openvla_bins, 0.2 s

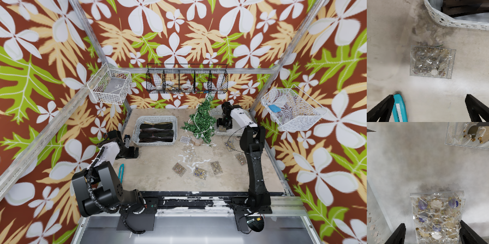R 316 50 957, -1 54 84, 99 14 -8, 70. L -347 218 766, -3 44 90, 100 -5 6, 90. Camera 800, 0 -63 -78

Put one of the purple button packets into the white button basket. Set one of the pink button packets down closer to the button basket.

130 119 110 132 126 125 240 128 129 127 128 128 127 255
